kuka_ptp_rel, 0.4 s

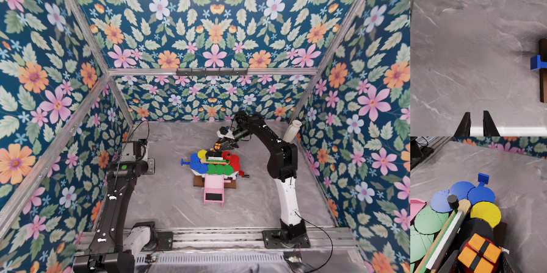R joints 18 134 127 -76 -58 -84, 405 -20 168, -23 82 -52, 96 27 1, 41. L joints 5 59 61 -56 3 3, 269 316 212, 57 0 -82, 0 -100 0, 14. Camera -119 62 883, 64 -1 -77, -1 -100 0

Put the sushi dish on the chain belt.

R: PTP_REL {A1 -0.12, A2 -0.44, A3 -1.80, A4 1.47, A5 -0.31, A6 0.18}
R: GRIP(36.5)
